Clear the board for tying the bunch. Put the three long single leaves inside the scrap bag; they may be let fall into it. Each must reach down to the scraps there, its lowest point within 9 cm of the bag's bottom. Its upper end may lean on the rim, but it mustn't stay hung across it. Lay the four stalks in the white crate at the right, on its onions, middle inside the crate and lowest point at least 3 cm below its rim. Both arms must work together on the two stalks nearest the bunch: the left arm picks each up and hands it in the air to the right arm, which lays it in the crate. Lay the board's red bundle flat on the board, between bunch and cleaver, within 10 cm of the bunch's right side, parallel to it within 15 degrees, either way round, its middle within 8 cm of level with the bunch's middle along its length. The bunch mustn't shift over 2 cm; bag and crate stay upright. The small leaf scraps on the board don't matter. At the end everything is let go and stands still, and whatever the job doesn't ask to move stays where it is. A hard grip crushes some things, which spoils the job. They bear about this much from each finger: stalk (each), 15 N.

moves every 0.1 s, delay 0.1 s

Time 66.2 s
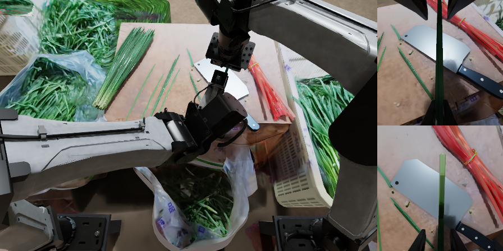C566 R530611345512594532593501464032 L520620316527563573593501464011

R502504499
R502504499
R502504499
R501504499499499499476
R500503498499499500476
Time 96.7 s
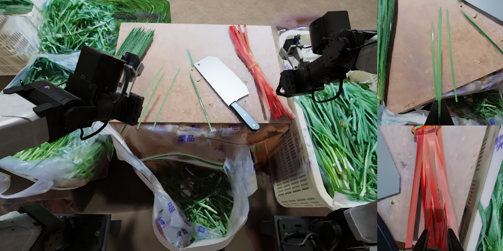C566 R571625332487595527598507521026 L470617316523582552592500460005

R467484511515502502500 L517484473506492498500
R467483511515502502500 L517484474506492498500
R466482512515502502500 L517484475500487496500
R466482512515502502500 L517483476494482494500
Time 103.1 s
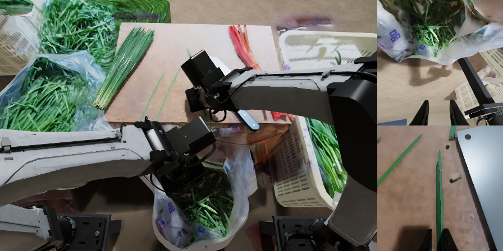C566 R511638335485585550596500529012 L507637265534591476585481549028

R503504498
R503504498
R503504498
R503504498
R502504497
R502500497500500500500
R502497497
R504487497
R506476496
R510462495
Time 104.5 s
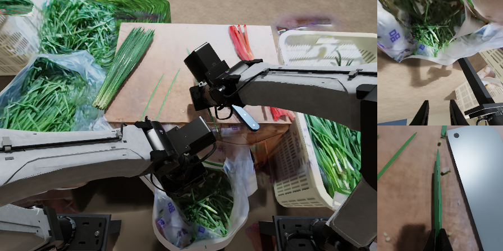C566 R515631332488588547596498528008 L508637265534591476585481549028

R536459501505504502500
R543468498504504501500
R544477495504503501500
R542481496504502501500
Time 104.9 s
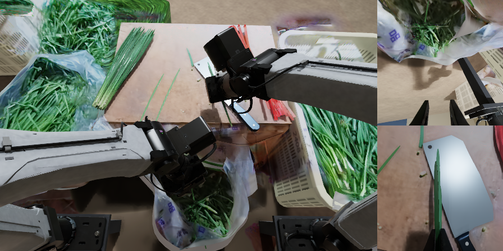C566 R527623333491587549597497523008 L508637265534591476585481549028

R540482497504502502500 L499495503503502500500
R537481500506502503500 L498490506506503501500
R536481501507501504500 L495480511511506502500
R535482502507501504500 L493472515515508503500
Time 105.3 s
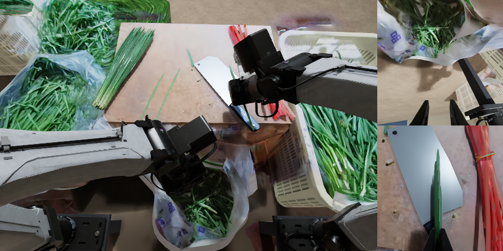C566 R542624330496588547598495518008 L507637266533592477586481548028

R535482503507501504500 L491465517519510503500
R534482503508500503500 L489463519520511503500
R534483503508500503500 L485467520520511504500
R534483503508500503500 L482472522520511505500
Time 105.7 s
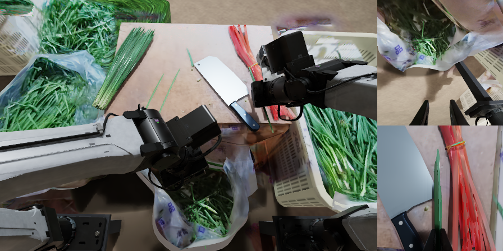C566 R556624329498588548599495513008 L506628271530595490589476538028

R534483504508500503500 L479477525521511505500
R535483503508500502500 L478479528521512505500
R535483503509500502500 L477482533522512504500
R535484503509499502500 L477485535522511504500
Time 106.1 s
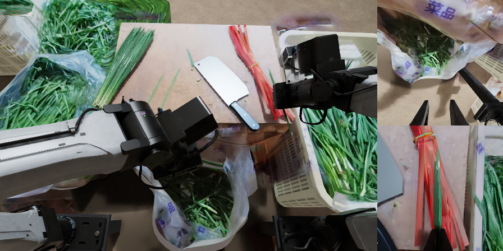C566 R571624328501588548599494508008 L501623277524597504594475524028

R535484504509499502500 L477488535522512504500
R534485504508499501500 L476493534522512505500
R534485504509499501500 L475496534522512504500
R534485504509499501500 L477497535523512504500
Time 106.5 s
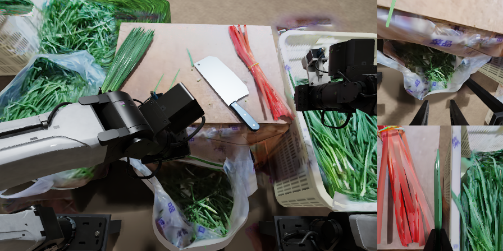C566 R585625326503587548600494504008 L494620287521596518597476511028

R535484504509499500500 L479495536524512503500
R535484505509498500500 L482494537525512502500
R535485505509498500500 L482493538525512502500
R536487505509498500500 L483492539525512502500
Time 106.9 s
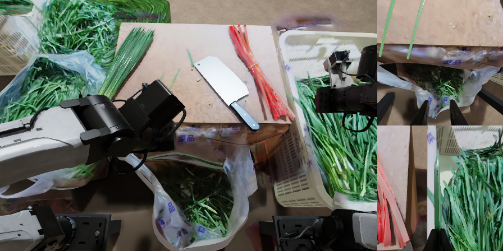C566 R599625325505587549600494499008 L487622295520593532598480497028

R535491506508498499500 L484491540525512502500
R534496507507498499500 L485490540526513502500
R533502508507498499500 L485490539526513502500
R533504509508497499500 L486488539527513502500
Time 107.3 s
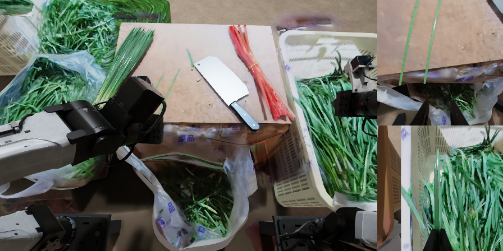C566 R612628323507587549600494496008 L480624305520587546598486484028

R529508511509496499500 L487487540527513502500
R525513512509495498500 L488486541527513501500
R516520513506495500500 L489487541525511501500
R509524512504495501500 L491489539521511500500
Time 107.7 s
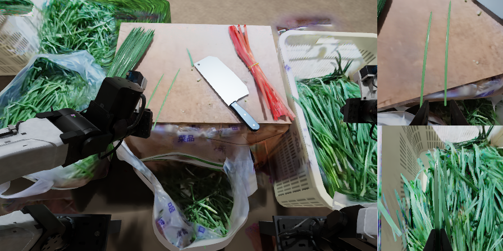C566 R622636322507587549600495495008 L472626314521578559596494473028

R503514511504496501500 L499490528516509499500
R503510511504497501500 L501496522510508499500
R504506512504498501500 L503499517506506499500
R504509511503498502500 L500502517503504500500
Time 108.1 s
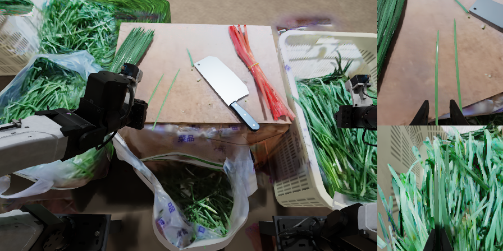C566 R623645322504589546600497497008 L469626322523573565595499468028

R504505512503498502500 L501500516503503499500
R505497515505499501500 L505496516504503498500
R505493516506499500500 L507495514504503498500
R505492515506499500500 L507496512504503498500
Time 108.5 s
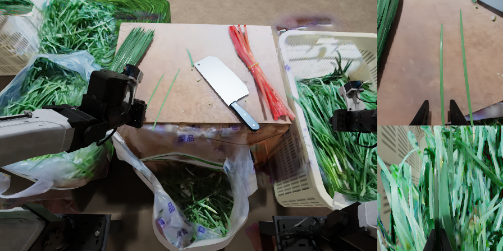C566 R623652321501591542600500497008 L468631324522576562594500467028

R504493513505499501500 L507497512504502498500
R504493513505499501500 L506497512504502498500
R503493512505499501500 L506497512504502498500
R502493511505499501500 L506495512504502498500
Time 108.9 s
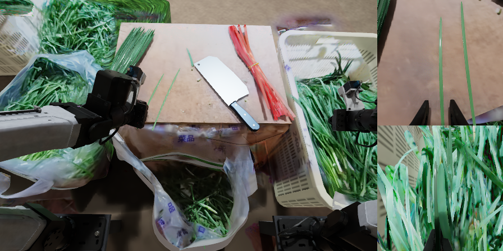C566 R623653322501591541600500497008 L468634324521578559594500466028

R502492511505499501500 L506492512505502497500
R503490512505498500500 L506490511505501497500
R503489512506499500500 L506490510506501497500
R503488512506499500500 L506490510506501497500
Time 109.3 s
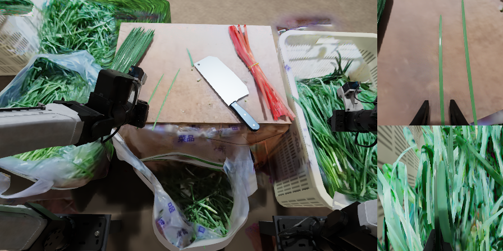C566 R623654322500591541600501497008 L468635325521578558594500465028

R502489511506499500500 L505490509505501497500
R502489511506499500500 L505490509505501497500
R502489510505499500500 L505491508505501498500
R502490508504499500500 L504492507504501498500
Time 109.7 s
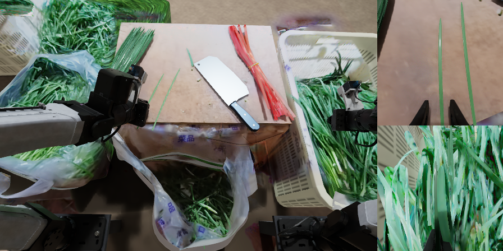C566 R623654323500591542600501498008 L469634326522577560594500465028

R502492506503499499500 L502494504503501499500
R501494503 L501497502
R501495502
R501495501
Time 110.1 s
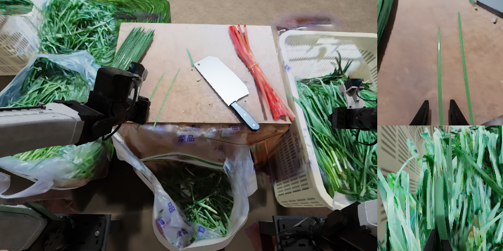C566 R624653324499590544600502499008 L470632328524575562593500465028

R501496501
R500498500
hold
hold
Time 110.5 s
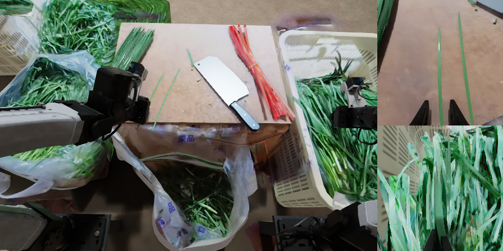C566 R624651325500589545600501499008 L470632328524575562593500464028

hold
R500501499500500500523 L500505498498500501500
R500501499500500500523 L501511498497500501500
R500501499500500500512 L501515498496500502500
L501518498495500502500
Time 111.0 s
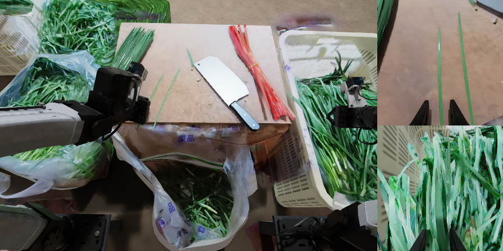C566 R624651325500589546600501499030 L470633328523575562593500464028

R499501499 L501514499496500502500
R499501498 L502507500
R499501498 L502504500
R499501498 L502504499
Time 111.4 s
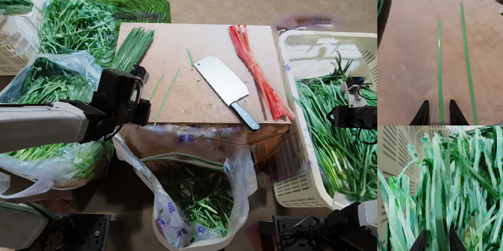C566 R624651325500589546600500499030 L469636327522577560593500464028

R499501498 L501505498
L501505498
L501511498497500501500
L501516498495500502500
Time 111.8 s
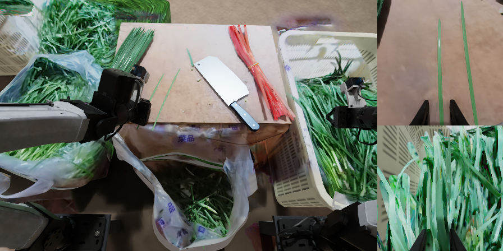C566 R624651325500589546600501499030 L469636327522578559593501464028

L501513499496500501500
L501507499
L499506495
L499506495
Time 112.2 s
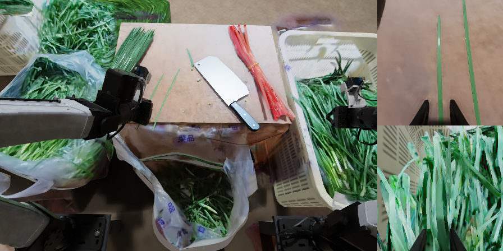C566 R624651325500589546600501499030 L470638328521579558593501464028

L498507495497500501479
L498506495497500501479
L499506494497500501490
L499506494
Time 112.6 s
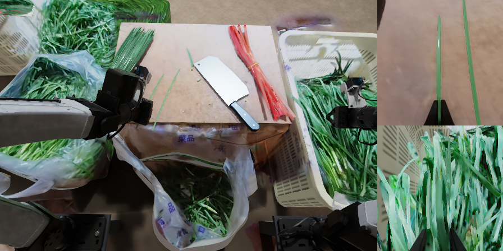C566 R624651325500589546600501499030 L470638329521578558593501464006

L498506495
L497506495
L497506495
L498506495
R499492500500500501540 L498503495498500501500
R498482500501499501540 L498500495499500500500
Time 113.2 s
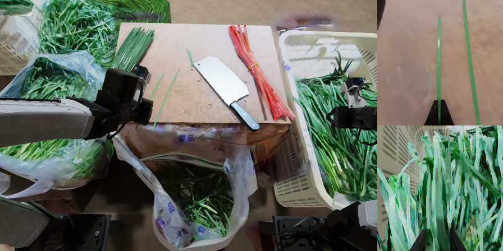C566 R624651325500589546600501499040 L470638329521578558594501465005

R497467501503497501527 L497488493
R496456501504495501507 L496477490
R493451501504494501500 L495458485
R491450503504494502500 L496439486
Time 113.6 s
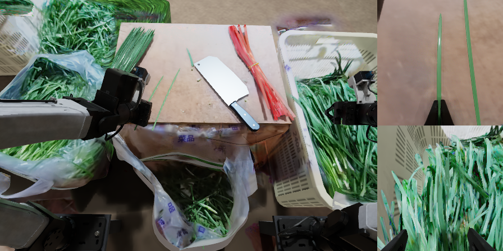C566 R624641325500587550600500501076 L469638326520581555594501465005

R485457505503494502500 L504433486505500498500
R480464506502494503500 L511435485506500498500
R475474508501494503500 L517452477505499499500
R469478512501494503500 L516464473504498500500
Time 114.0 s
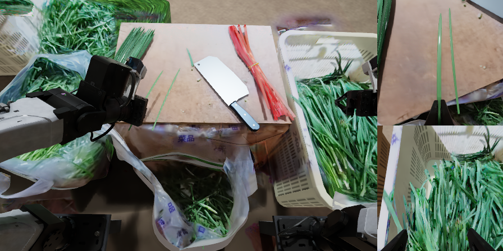C566 R621627326497584555600499506076 L471622319523581554593499462005

R467482515502495503500 L517470472505496500500
R468483517502497502500 L518470475506495499500
R469486519503498502500 L521470477503491497500
R469488520503498501500 L522471479499487495500
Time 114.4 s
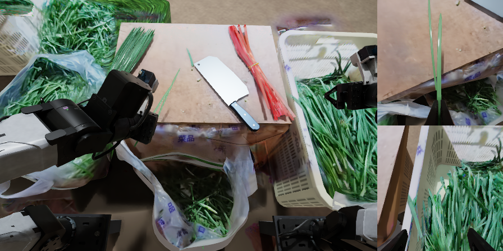C566 R610623330492583556599501514076 L478619305522584549591500459005

R472490521504499501500 L522473479494483493500
R473490523505500500500 L522479477489480493500
R474489524506500499500 L520485474485479494500
R474490525506500499500 L521488471483478494500
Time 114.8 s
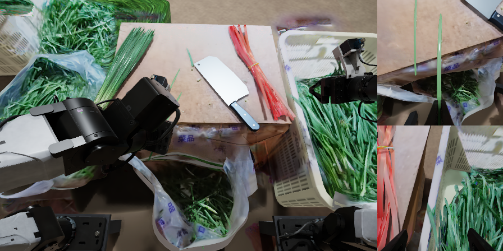C566 R599621334487581557598503519076 L487614296520588542595493470005

R474491525506500499500 L522487468482479493500
R474493525506501499500 L524488466481479492500
R473494526506501499500 L525489466480480491500
R473495527506500500500 L526490465480480491500
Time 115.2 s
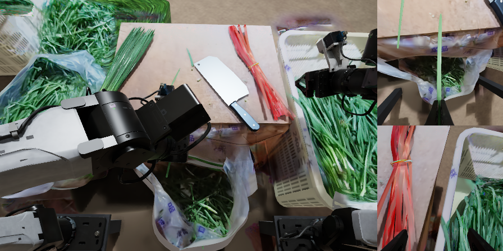C566 R589619339484578560597501524076 L495613285517595526598486489005

R474497527505500500500 L527494465480480491500
R474497528505500500500 L529496465479481491500
R473496529505500499500 L528504467479481491500
R472496529506500499500 L528510470479481491500
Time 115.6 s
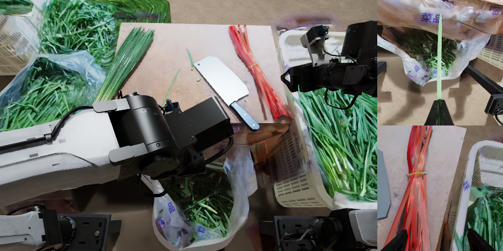C566 R579619344481576562596501528076 L502614273518598507598482511005

R472497529506501500500 L524519477480482490500
R472498529506501500500 L522526484480482489500
R474499529505502500500 L515531492481483489500
R477499527504503500500 L514528498483485489500
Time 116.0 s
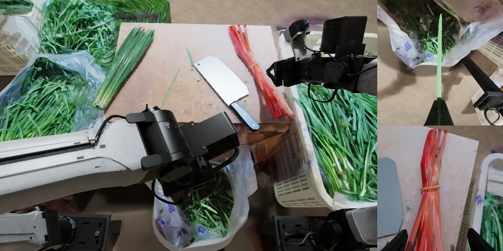C566 R569619349479574564595500531076 L507623265521597488594484531005

R481499525503504499500 L514521504487487489500
R489499519502504499500 L515508504493492489500
R493503517501504499500 L514505504497495490500
R496506516500504499500 L512504504499497492500
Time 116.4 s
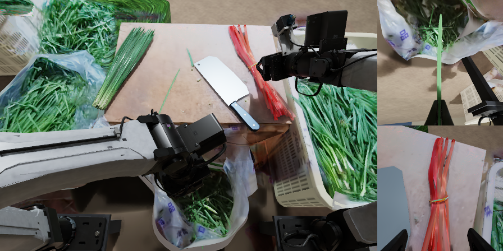C566 R563618353479573565595499532076 L507631264527594477588486545005

R496509516500503499500 L509507505500498494500
R495509514 L507507506500498495500
R495507513 L506506506501498495500
R494506514501502500500 L506505506501498495500
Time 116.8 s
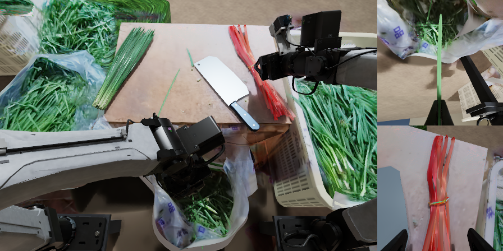C566 R563621355480574565595499531076 L509635263529592475587485547005

R494505515 L506505506501498495500
R494505515500502500500 L506506506501499496500
R495504514 L505503506502499496500
R496503512 L505499505502499496500
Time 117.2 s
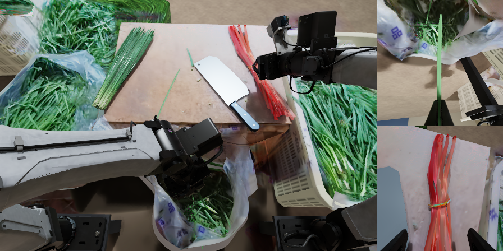C566 R562622356479574564595500531076 L509637264530592474587485548005

R497504509 L504497505502499496500
R497505507 L504496505502499496500
R497505507 L504496505502499496500
R498504506 L504496505502499496500
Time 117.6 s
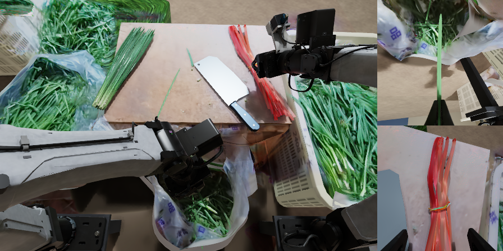C566 R561622358480574564595500530076 L509638264531592474586485548005

R499502504 L504495505502499497500
R501500503 L503495504502500497500
R500499502 L503495503
L502495502
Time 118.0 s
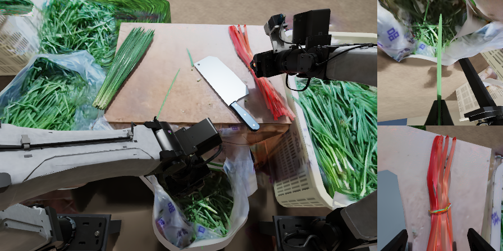C566 R561623359481574564596500529076 L510638265532591475586483549005

L501495501
L501496500
hold
hold
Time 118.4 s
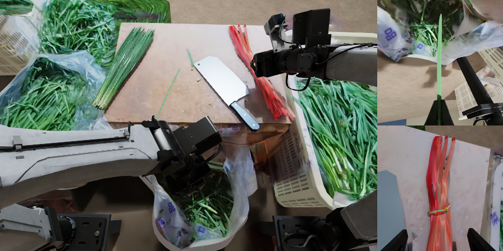C566 R561623359481574564596499529076 L510637265534591476585481549005

hold
hold
L499501499500500501524
L499501500500500501524
L499501500500500501513
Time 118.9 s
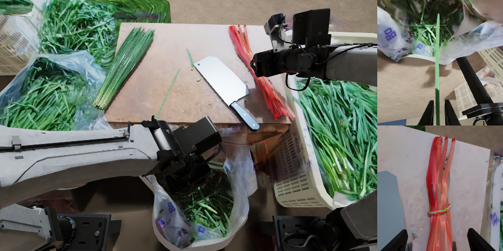C566 R561623359481574565596499529076 L510637265534591476585481549022

hold
hold
hold
hold
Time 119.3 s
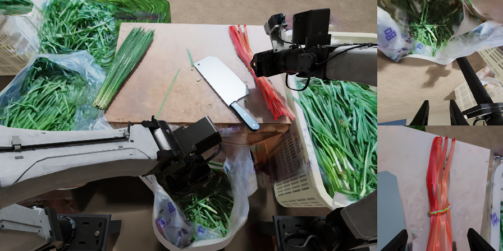C566 R561623359481574565596499529076 L510637265534591476585481549028

hold
L498494504504502501500
L497487508508504502500
L495475514515508503500
L495463521521510502500
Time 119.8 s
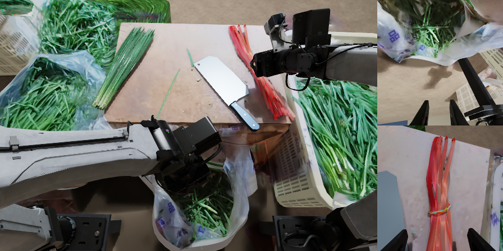C566 R561623359481574565596499529076 L509636265531592477587482547028

L493459527524512503500
L489461530525513504500
L483471535526514507500
L479478538526514508500
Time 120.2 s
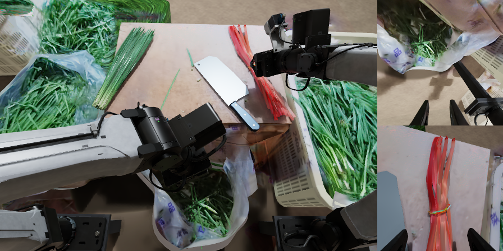C566 R561623359481574565596499529076 L507625272529595495591474533028

L478484543527514508500
L478486548528513506500
L480489550528514505500
L480493550529514505500
